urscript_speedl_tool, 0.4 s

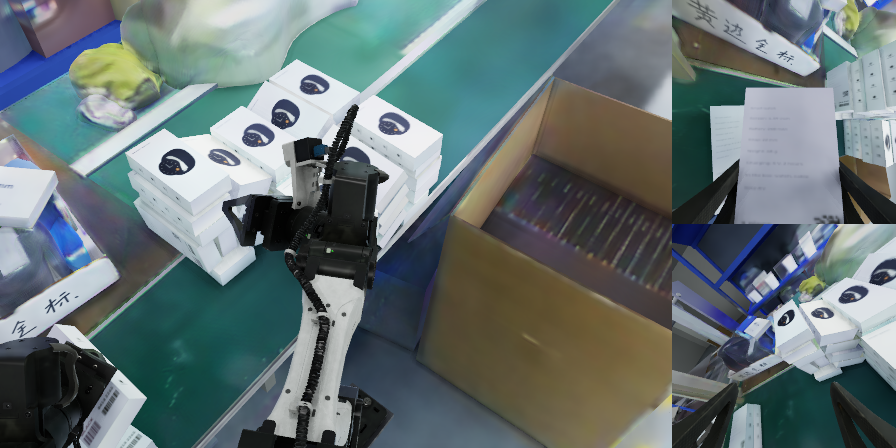R -114 650 553, -74 28 60, 63 59 50, 93. L -335 736 334, -16 71 68, 54 -52 66, 79. Camera 912, 0 78 63, 100 1 0

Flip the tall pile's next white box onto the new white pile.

speedl(in_tool([0.004, 0.139, -0.036, -0.43, -0.10, -0.48]), a=5) # right
rq_move(1) # right
speedl(in_tool([-0.031, -0.058, 0.033, 0.57, 0.19, 0.26]), a=5) # left
rq_move(71) # left
